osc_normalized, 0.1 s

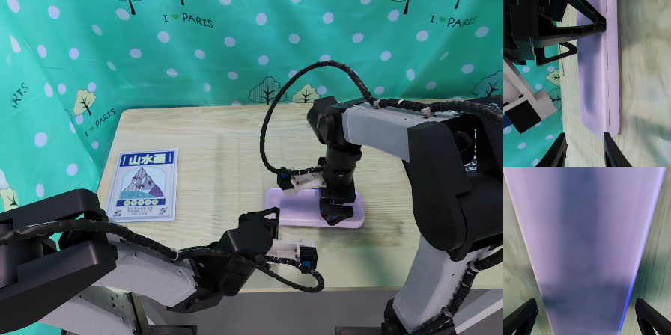R 282 -139 39, -2 -1 -100, 100 -5 -2, 92. L 224 -17 65, 80 -44 -41, -43 5 -90, 37. Camera -132 -2 700, 61 4 -79, 2 -100 -4

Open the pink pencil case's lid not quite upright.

[0.000, 0.000, 0.000, 0.000, 0.000, 0.000, -1.00, 0.001, 0.002, 0.000, 0.000, 0.000, 0.000, 0.22]
